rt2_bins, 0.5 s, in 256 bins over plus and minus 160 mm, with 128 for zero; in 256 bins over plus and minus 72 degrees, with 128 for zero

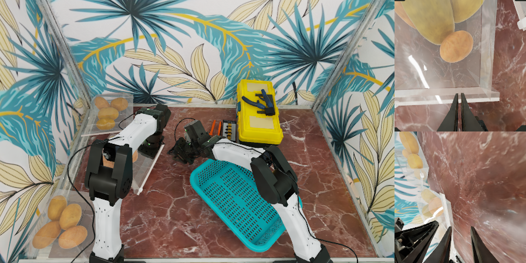R 419 144 56, 21 72 -66, -25 -62 -75, 29. L 408 235 81, 11 24 -96, 94 -34 2, 4. Camera -118 68 875, 63 -3 -78, -1 -100 3

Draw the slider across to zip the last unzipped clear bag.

0 82 144 129 126 129 127 173 128 128 128 128 128 128 255
